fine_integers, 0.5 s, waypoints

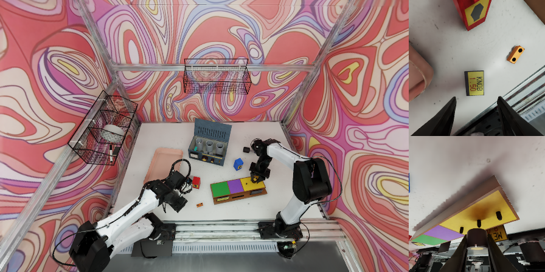R 231 -218 67, -28 15 -95, -48 -88 0, 29. L 125 193 66, 13 -15 -98, -67 -74 2, 61. Camera -121 64 886, 64 -1 -77, -1 -100 0
23113,-21767,6691,-29290,7406,4832,2895,12536,19312,6583,28332,-10922,2694,6143

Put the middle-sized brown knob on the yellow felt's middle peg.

23068,-21777,6703,-29293,7410,4860,1344,12045,20252,5888,28780,-10642,2427,6170
